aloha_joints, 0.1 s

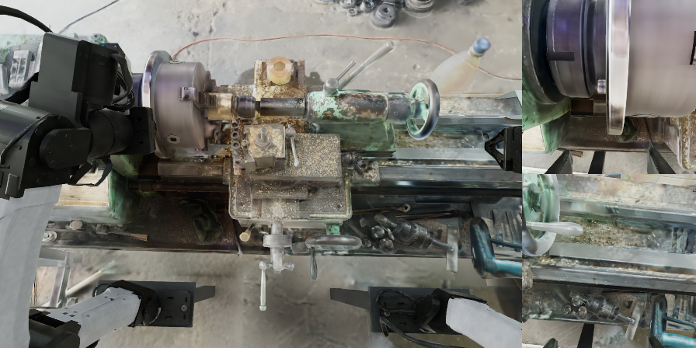R joints -9 78 98 -84 -4 -14, 279 -343 1221, 45 1 -89, 10 -99 4, 51. L joints -15 81 103 -85 -7 -15, 291 256 1232, 48 1 -88, 4 -100 1, 46. Camera 63 45 1709, 31 2 -95, 2 -100 -1
[-0.263, 1.415, 1.801, -1.477, -0.126, -0.261, 0.50, -0.164, 1.363, 1.717, -1.472, -0.077, -0.248, 0.56]

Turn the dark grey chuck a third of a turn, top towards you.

[-0.233, 1.579, 1.992, -1.478, -0.110, -0.198, 0.43, 0.076, 1.280, 1.659, -1.488, 0.024, -0.456, 0.55]
